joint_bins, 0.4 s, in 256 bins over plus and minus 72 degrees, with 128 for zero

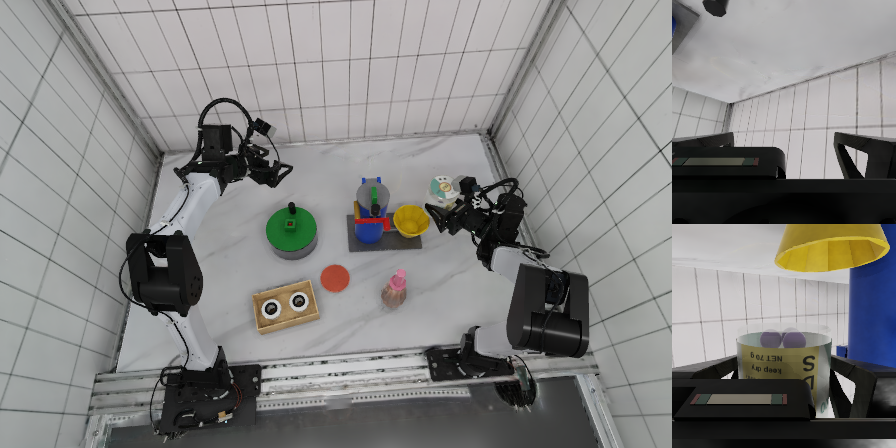R joints -16 83 31 31 -50 -14, 379 -276 160, 79 58 -22, -58 81 4, 73. L joints -7 111 92 -23 36 19, 507 139 208, 53 -66 -53, 73 68 -11, 95. Camera -121 13 933, 50 -2 -86, -7 -100 -2

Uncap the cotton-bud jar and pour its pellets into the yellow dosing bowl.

135 111 130 99 114 111 185 112 129 139 110 138 144 253
